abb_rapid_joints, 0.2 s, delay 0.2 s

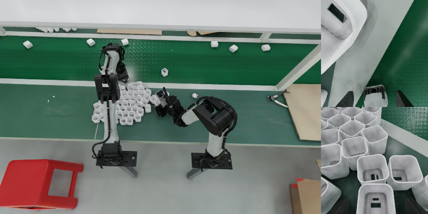R joints 42 107 34 41 0 -1, 324 38 26, 63 57 -52, 67 -74 0, 69. L joints 4 149 139 -79 5 -108, 502 269 22, 2 -9 -100, 93 37 -2, 50. Camera -177 23 940, 46 0 -89, 2 -100 1
T_ROB_R: MoveAbsJ [41.7,106.6,34.5,40.7,-0.4,-0.6], vmax, fine, tool0;
T_ROB_R: g_MoveTo 68.8;
T_ROB_L: MoveAbsJ [3.9,149.2,138.7,-78.8,4.9,-108.3], vmax, fine, tool0;
T_ROB_L: g_MoveTo 50.4;

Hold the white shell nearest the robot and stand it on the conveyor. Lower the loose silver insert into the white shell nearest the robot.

T_ROB_R: MoveAbsJ [41.9,107.2,34.3,41.4,-0.3,-0.3], vmax, fine, tool0;
T_ROB_R: g_MoveTo 69.8;
T_ROB_L: MoveAbsJ [3.6,149.6,138.7,-78.6,4.9,-108.3], vmax, fine, tool0;
T_ROB_L: g_MoveTo 50.5;
